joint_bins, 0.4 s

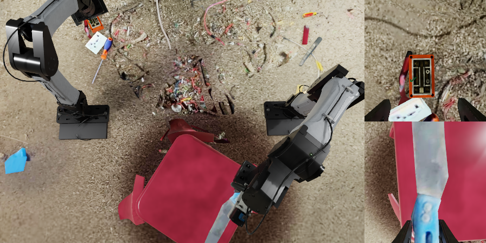R joints 137 102 117 -82 -2 -6, -291 -137 291, -32 25 -92, 59 80 1, 32. L joints -12 96 68 -41 -15 -35, 378 362 111, 39 17 -90, 43 -90 2, 81. Camera -255 21 1019, 21 0 -98, -2 -100 0

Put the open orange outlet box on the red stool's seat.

128 127 125 132 128 128 0 128 129 127 130 128 128 220
